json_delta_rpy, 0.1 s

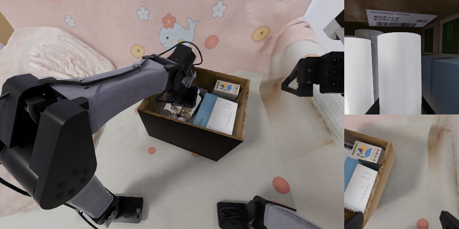R 270 -266 327, 49 0 -87, 0 -100 0, 92. L 357 -25 115, 22 -40 -89, -33 -89 32, 38. Camera 50 19 565, 49 4 -87, 5 -100 -1

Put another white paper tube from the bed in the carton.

{"left": {"position": {"x": -0.1, "y": 0.1, "z": 0.6}, "grip": 0.38}}
